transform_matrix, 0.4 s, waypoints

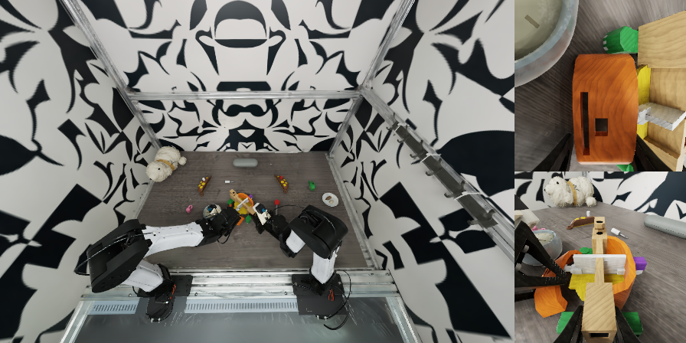R 284 -46 58, 67 69 -27, 72 -70 1, 26. L 268 48 34, 60 -26 -76, 54 -58 61, 52. Camera -54 -57 801, 63 -1 -78, -1 -100 1
right matrix: 0.183 0.718 0.672 0.284 0.196 -0.696 0.690 -0.046 0.963 0.005 -0.268 0.058; gripper: 0.026
left matrix: 0.598 0.536 0.596 0.268 0.774 -0.580 -0.255 0.048 0.209 0.614 -0.761 0.034; gripper: 0.052

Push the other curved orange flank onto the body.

right matrix: 0.183 0.717 0.673 0.284 0.196 -0.697 0.689 -0.046 0.963 0.006 -0.268 0.058; gripper: 0.000
left matrix: 0.598 0.536 0.596 0.269 0.774 -0.578 -0.257 0.045 0.207 0.615 -0.761 0.036; gripper: 0.002
